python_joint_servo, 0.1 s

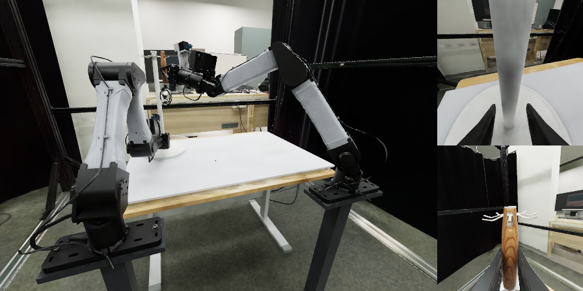R joints 45 127 103 38 2 3, 476 153 358, 72 65 24, 68 -73 -7, 24. L joints -10 130 51 68 8 1, 518 191 62, 93 -31 -19, -32 -95 1, 50. Camera -326 180 341, 89 -27 -36, -30 -96 0
right.servo_j([0.782, 2.219, 1.796, 0.668, 0.044, 0.055])
right.gripper.move(0.024)
left.servo_j([-0.180, 2.261, 0.883, 1.181, 0.143, 0.012])
left.gripper.move(0.050)

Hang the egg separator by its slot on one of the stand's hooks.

right.servo_j([0.780, 2.240, 1.811, 0.655, 0.038, 0.066])
right.gripper.move(0.000)
